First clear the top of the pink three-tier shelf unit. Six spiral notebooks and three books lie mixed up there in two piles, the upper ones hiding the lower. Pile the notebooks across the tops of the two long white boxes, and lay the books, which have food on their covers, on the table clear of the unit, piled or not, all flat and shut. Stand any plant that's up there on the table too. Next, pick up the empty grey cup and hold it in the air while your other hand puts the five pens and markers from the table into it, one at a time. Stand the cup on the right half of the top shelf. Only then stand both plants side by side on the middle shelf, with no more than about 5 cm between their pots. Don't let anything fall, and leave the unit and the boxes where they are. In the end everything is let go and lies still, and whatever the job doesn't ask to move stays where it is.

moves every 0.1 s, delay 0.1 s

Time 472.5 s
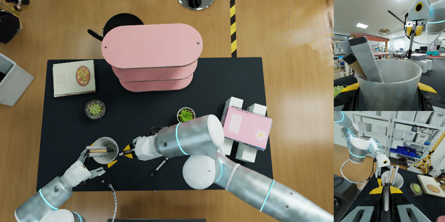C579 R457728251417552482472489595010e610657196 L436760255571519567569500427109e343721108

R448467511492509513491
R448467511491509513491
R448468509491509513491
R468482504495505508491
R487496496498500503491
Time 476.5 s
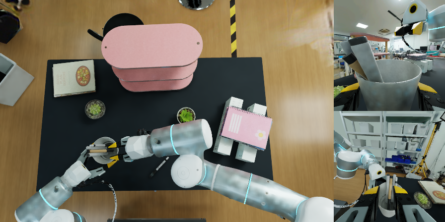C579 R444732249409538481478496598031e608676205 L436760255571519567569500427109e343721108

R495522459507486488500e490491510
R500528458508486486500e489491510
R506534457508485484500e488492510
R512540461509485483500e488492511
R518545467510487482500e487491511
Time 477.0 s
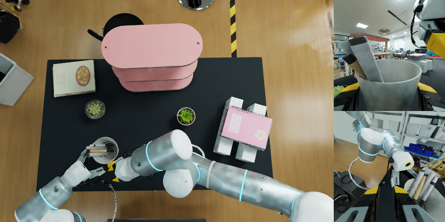C579 R444746226429562466452493588031e603671210 L436760255571519567569500427109e343721108

R525549473511488480500e486491511
R530549480512489479500e486492511
R533547489512491480500e486493511
R536545497513492481500e486493510
R538543505513493481500e487493509
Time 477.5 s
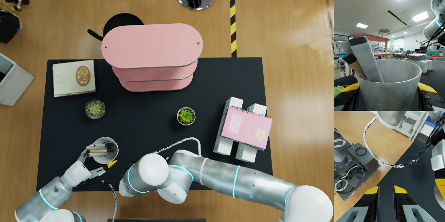C579 R460771215463589471435497576031e596667215 L436760255571519567569500427109e343721108

R537537511513495483500e487495509
R534531516513496485500e488495508
R532526517512497486500e489496507
R526520518511498489500e490497507
R520514517509498492500e492498505
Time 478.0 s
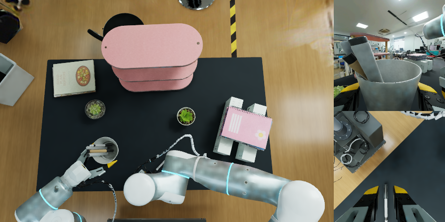C579 R479788221492599491429501570031e591665218 L436760255571519567569500427109e343721108

R515510513507499494500e494498504
R508505509504500496500e496500503
R502502504e498500502
R499500502
hold
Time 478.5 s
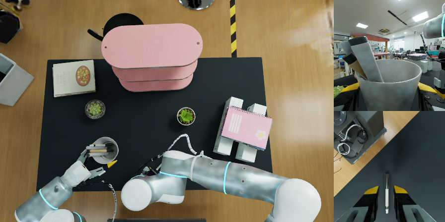C579 R484791225500600500428501569031e589664220 L436760255571519567569500427109e343721108

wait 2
R500510502e496502503
R502528503e489506509
R506535502500499499500e487507510
R507523500e492504506
R502507499
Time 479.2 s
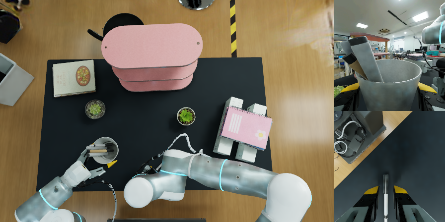C579 R485800227500600500428500569031e586666222 L436760255571519567569500427109e343721108

hold
hold
hold
R500500500500500501469
R500500500500500501469
R502501500500500500482
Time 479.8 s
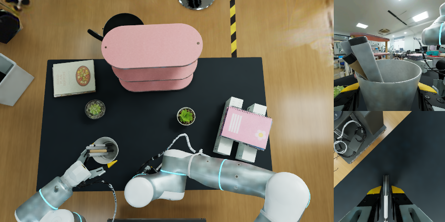C579 R485800227500600500428500569012e587666222 L436760255571519567569500427109e343721108

R501500500500500500489
R502477500498502503489
R503455500497503506489
R502442503495507512490
R504443502494509515490
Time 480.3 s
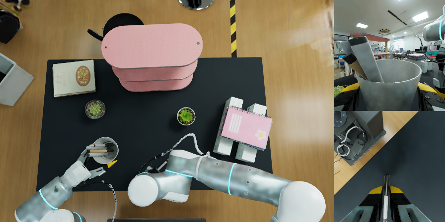C579 R485790226494600496429499570012e595665215 L436760255571519567569500427109e343721108

R508446504493510516490
R506447503493510516490
R500450506493511516490
R495452507494510516490
R486455509494509516490
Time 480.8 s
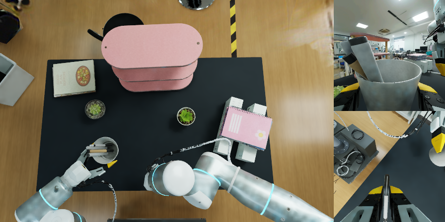C579 R486764227466593486442491581012e617668191 L436760255571519567569500427109e343721108

R479458510493509516490
R471461513493509516490
R466464516493509516490
R462466516493508516490
R460467515493508515490
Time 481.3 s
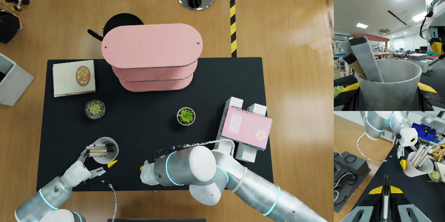C579 R473744232439578482459488590011e621680186 L436760255571519567569500427109e343721108

R460468515492508515490
R459467514492508516490
R460468514492508516490
R460469513493508515490
R460469513493508515490
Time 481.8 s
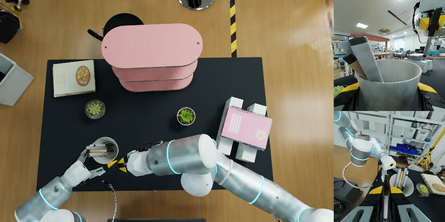C579 R453727239418555485476491597011e615695195 L436760255571519567569500427109e343721108

R460469512492507515490
R460469513492507515490
R459469513492508515490
R475482506495504509490
R491497500
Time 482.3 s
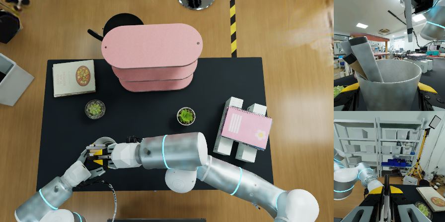C579 R434712246405531491491499600011e605707205 L436760255571519567569500427109e343721108

R500501502
hold
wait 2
R499508503e499504499
R497529505e497513498
R495554506e495522497
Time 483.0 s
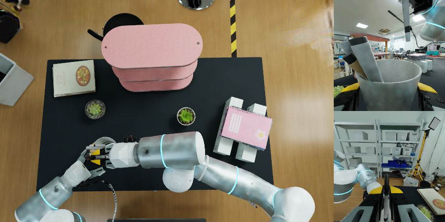C579 R432713247405529491491499600011e603709206 L436760255571519567569500427109e343721108

R493571502e493527496
R493571497e493525496
R495551494e495517497
R498524495e498507499
R499505499
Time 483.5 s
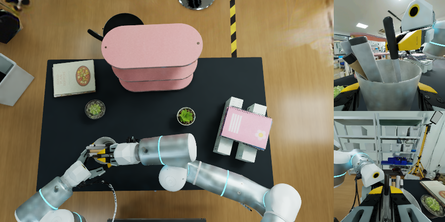C579 R430740247405530491491500600011e601719205 L436760255571519567569500427109e343721108

hold
hold
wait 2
R500499500500500500540
R500499500500500500540
R519488502500500500540
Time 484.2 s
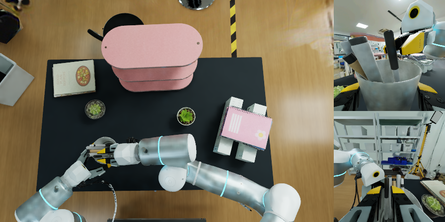C579 R430741247405529491491500600029e602719204 L436760255571519567569500427109e343721108

R537476504500500500540
R548467508501502501540
R549466507501501501540
R530479504501501501540
R512490505501501501540
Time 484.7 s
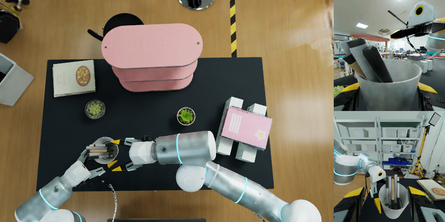C579 R447730248405530491491500600105e612715193 L436760255571519567569500427109e343721108

R501498498500500500526
R500498499500500500511
hold
hold
hold
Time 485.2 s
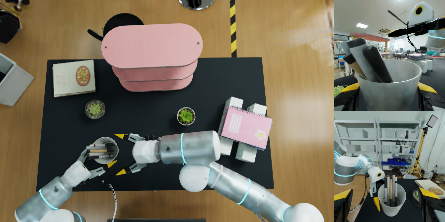C579 R448729249405529492491500600139e614714191 L436760255571519567569500427109e343721108

hold
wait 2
R501499502500501501500e500501499
R503496510501504503500e501505496
R507492522502508506500e501511491
R513489532503511509500e501518486
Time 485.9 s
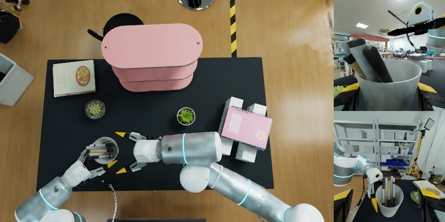C579 R449727252404526496495498600139e614716190 L436760255571519567569500427109e343721108

R520489540504515511500e501523482
R528491546504519512500e500528478
R537496549503522512500e498532474
R547503551502524512500e496534472
R556513549501526510500e494536469
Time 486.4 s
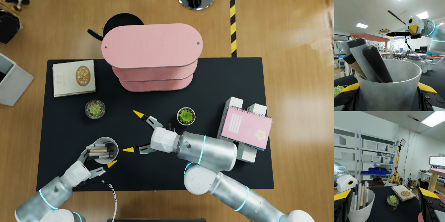C579 R463721276404506529528490595139e613728180 L436760255571519567569500427109e343721108

R562525543499528508500e491537467
R566536536498528506500e488538467
R567548525495528504500e486536466
R566557514493527502500e484535466
R561564501491525500500e482532466
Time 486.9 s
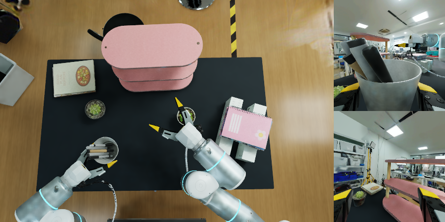C579 R497736296431498572572495569139e608746165 L436760255571519567569500427109e343721108

R556569491489522498500e482528468
R549572484488519496500e481525472
R536563476487516498500e481523475
R527556473488513497500e482519479
R519546474490510497500e485515482
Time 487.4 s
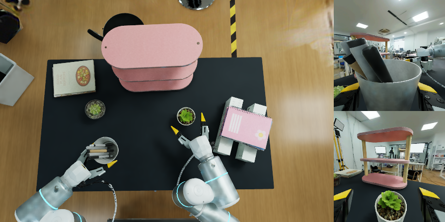C579 R524768290462516591592500539139e599759150 L436760255571519567569500427109e343721108

R512535478492507498500e489511486
R506522486495504498500e493506491
R501510493e497503496
R498503498
R498502499
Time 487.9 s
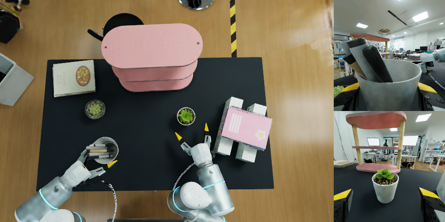C579 R529780283471526592595499530139e595763146 L436760255571519567569500427109e343721108

R498502499
R498502499
R498502499
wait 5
L511485513
L521470527
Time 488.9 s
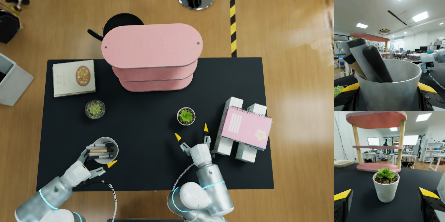C579 R529780283471526592595500530139e595763146 L436760256571520568569500428109e342720111

L535457535502502500490
L540453536503502500490
L541453535503503501490
L542454535503504501490
L540454535503503501490
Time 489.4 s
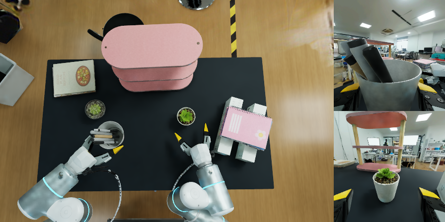C579 R529780283471526592595499530139e595763146 L446743271568520570572498431109e335716142

L539456536502502501490
L539456536502502501490
L539455537503503501490
L538456538503502501490
L534457540
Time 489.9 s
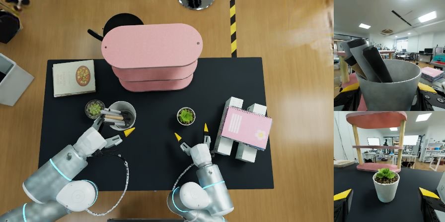C579 R529780283471526592595500530139e595763146 L460725289568520570572498431109e338699177

L535458541
L533459542
L532459543502500500490
L532459543
L532458543502499501490
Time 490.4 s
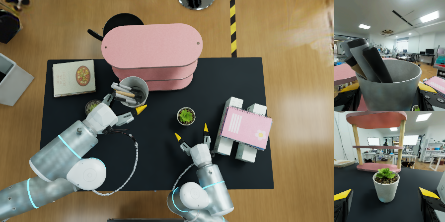C579 R529780283471526592595500530139e595763146 L473708308568520570572498431109e350681199

L531458543
L532458542
L531458543
L519472528
L509485512
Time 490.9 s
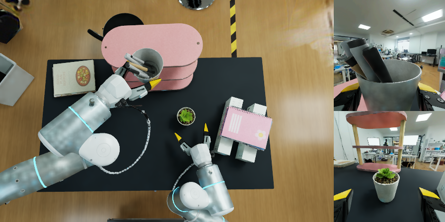C579 R529780283471526592595500530139e595763146 L486691327567520571573500431109e364665213

L502497502
hold
hold
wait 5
L504503508e506505507
L516511527500499500490e521514521
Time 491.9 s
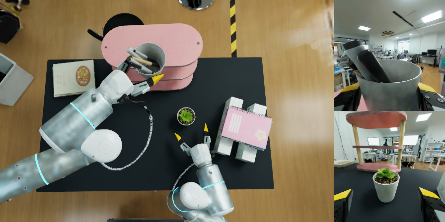C579 R529780283471526592595500530139e595763146 L487689329567520571573500431109e368665216

L535517545e541524537
L553524556e559529546
L564523555e568527545
L565517543e566521536
L550509525e548514523
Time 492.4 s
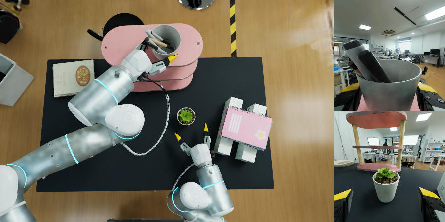C579 R529780283471526592595500530139e595763146 L503697352566520573574500433109e385674230

L528503509e524507510
L511499502
L502499501
hold
hold
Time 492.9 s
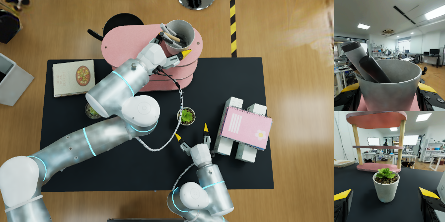C579 R529780283471526592595500530139e595763146 L513699356567520572573500432109e397677235

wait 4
L500500500500500500531
L500500500500500500531
L500500500500500500526
L500500500500500500506
L490491490
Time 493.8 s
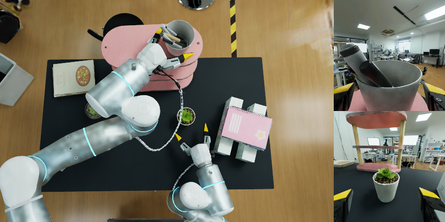C579 R529780283471526592595500530139e595763146 L513699356567519572573500432139e396676234

L480482479
L473475473
L471472473
L471473472
L471473472
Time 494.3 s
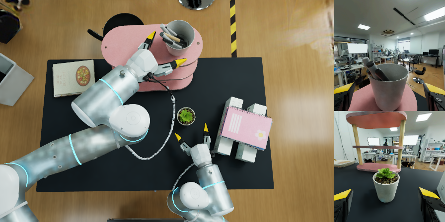C579 R529780283471526592595500530139e595763146 L505691346567520572573500432139e387669230

L480482482
L489491493
L497498498
hold
hold
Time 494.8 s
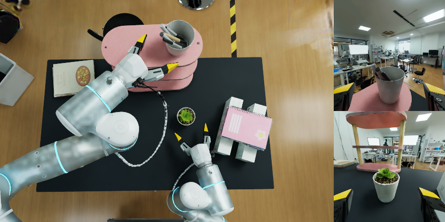C579 R529780283471526592595500530139e595763146 L498685341567519572573500432139e378664224

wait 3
L491501502e494503497
L468503506502499502500e481506489
L436505510504497503500e462510476
L401518512504495505500e445516461
L370538509503493506500e433525446
L352558499501491505500e427538431
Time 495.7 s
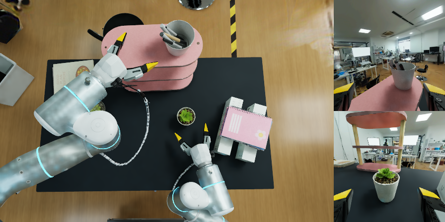C579 R529780283471526592595500530139e595763146 L470690343564518574574510433139e363671212

L396549497499493504500e453527452
L395569486497493503500e457534445
L395587467498496503500e455551429
L417572471496494500500e467539443
L420588460494494500500e473542436
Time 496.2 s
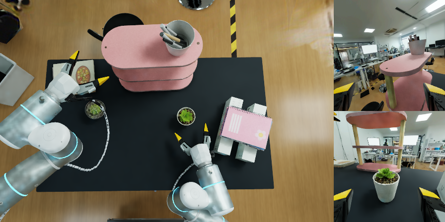C579 R529780283471526592595500530139e595763146 L425718337558522579578514439139e342687187

L438601440495499498500e478555423
L447589452493497497500e485542440
L456592445493496496500e492540438
L480590435496500496500e499546434
L488603423492499492500e504550428
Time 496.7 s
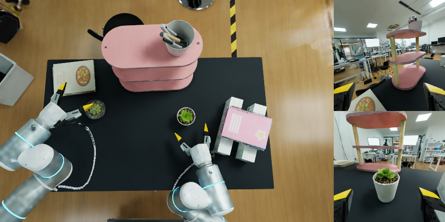C579 R529780283471526592595500530139e595763146 L403756316557524578579510440139e334706160

L494584434493499494500e507537440
L499551457496499496500e506522462
L500523479e503510482
L501506493
L502501499
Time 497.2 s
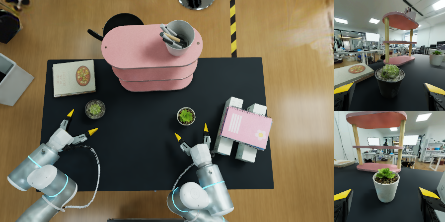C579 R529780283471526592595500530139e595763146 L401783294558526577580500440139e336721140

L502500499
L502500499
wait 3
L510511513e504512517
L529528538e514532547
L539530548e519537558
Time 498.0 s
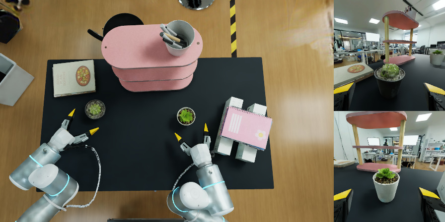C579 R529780283471526592595500530139e595763146 L403786297558526578580500440139e337723142

L530513533e513521540
L511501514
L499501504
L497501501
L498501501
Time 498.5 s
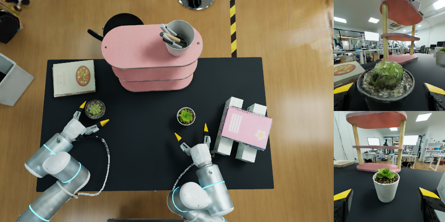C579 R529780283471526592595500530139e594764146 L413792307559525577580500439139e342731155

L498501501
L498500501
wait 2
R495509516e490507508
R486526544e467521524
R484530553e460524529
R494516532e477513517
R502504510
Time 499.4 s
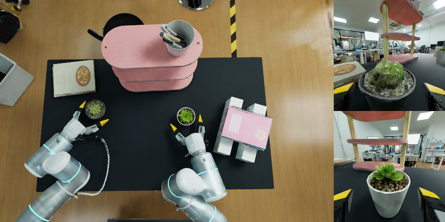C579 R523789296470526592595500531139e584770153 L412792307558526577580500440139e342731155

R502500501
hold
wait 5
R501500500500500500460 L500500500500500500460
R501500500500500500460 L500500500500500500460
R500500500500500500460 L500500500500500500460
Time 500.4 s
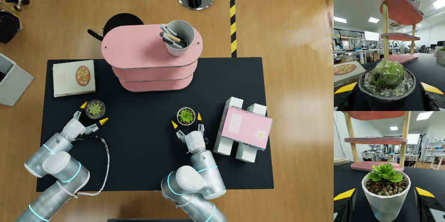C579 R524789298471526592595500530117e584770155 L412792307558526577580500440115e342731155

R500500500500500500460 L500500500500500500460
R498481503500499500460 L509481502500498500460
R497462507500498500460 L517463503500497500460
R492449515502496500460 L537449507502497499460
R487450518502495501460 L547448509502497499490
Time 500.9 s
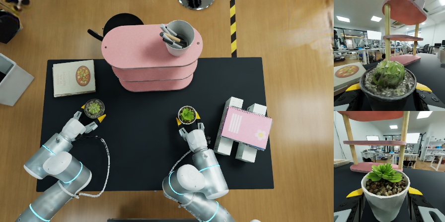C579 R524782299470528591595500531089e589765161 L413786307553528580583500444096e343732157

R489454519502496501490 L554449509502497498490
R490453520502496500490 L553449509503497498490
R490454519501496500490 L554449509503498498490
R491452519502496500490 L553450509502497498490
R490452519502496500490 L552450510502497499490
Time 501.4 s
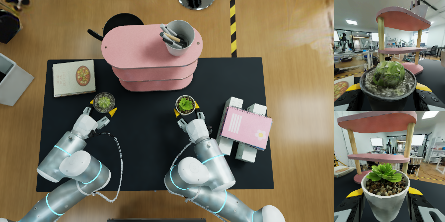C579 R521763308464527589593500537089e598749180 L430766311545528585589500453096e352739173

R490454518501496500490 L555450509502498499490
R490453518502496500490 L554450509503498499490
R490453518502496501490 L555449509503498499490
R491455518501496501490 L553452509502497499490
R491454518502496500490 L552452510502497500490
